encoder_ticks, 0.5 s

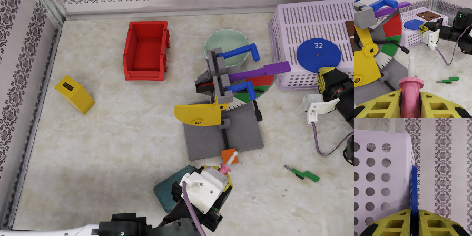R joints -2 123 37 83 -30 -91, 463 -238 91, 88 47 -5, 4 2 100, 5. L joints -85 58 37 -7 -46 -21, 152 21 227, 78 -53 -32, -56 -83 0, 15. Camera -2 15 853, 40 14 -91, 6 -99 -13
2024,3452,2474,2996,1708,1016,5,1082,2704,2471,1965,1523,1811,15

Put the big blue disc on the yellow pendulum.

2048,3164,2361,2717,1727,1119,0,1082,2704,2471,1965,1523,1811,0
